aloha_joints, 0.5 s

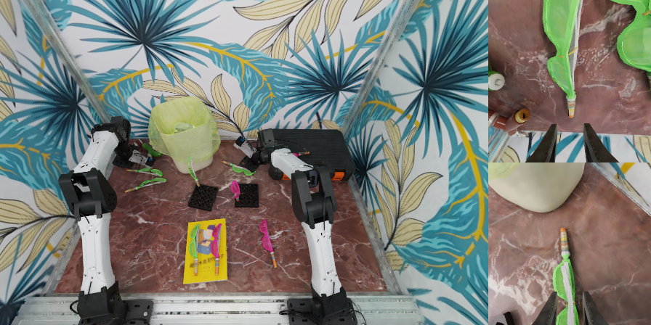R joints 15 136 109 -25 -29 -31, 546 -72 58, 36 60 -71, 84 -55 -3, 25. L joints 10 147 142 -73 -8 109, 529 416 61, 15 17 -97, -98 16 -13, 29. Camera -33 -62 793, 62 -2 -79, -1 -100 1
[0.173, 2.568, 2.478, -1.276, -0.135, 1.899, 0.32, 0.266, 2.373, 1.896, -0.443, -0.501, -0.550, 0.28]

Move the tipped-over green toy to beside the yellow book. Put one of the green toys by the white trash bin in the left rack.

[0.161, 2.579, 2.479, -1.288, -0.145, 1.918, 0.33, 0.279, 2.384, 1.918, -0.444, -0.498, -0.561, 0.28]
